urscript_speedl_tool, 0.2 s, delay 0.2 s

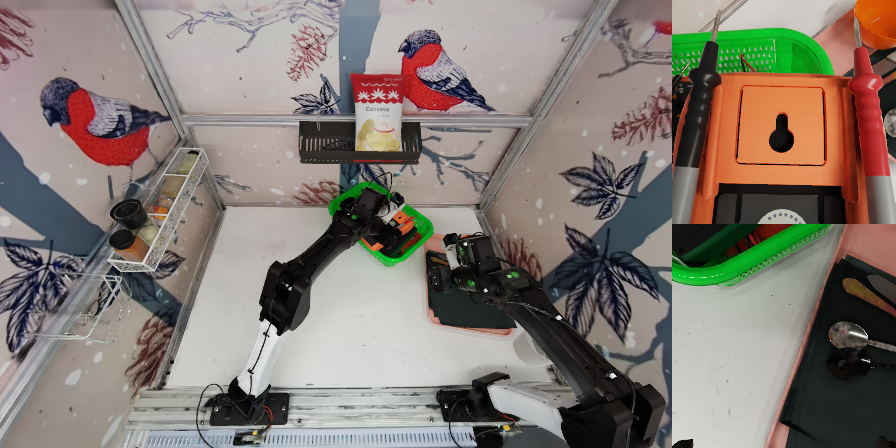R 323 697 392, -10 84 54, 98 0 19, 79. L 183 689 558, 62 66 42, 58 -3 -81, 81. Camera 887, 1 77 64, 100 -1 0

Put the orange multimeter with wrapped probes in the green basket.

speedl(in_tool([0.000, 0.001, 0.002, 0.00, 0.00, 0.00]), a=5) # right
rq_move(31) # right
speedl(in_tool([-0.003, 0.009, 0.011, 0.01, -0.01, 0.01]), a=5) # left
rq_move(142) # left
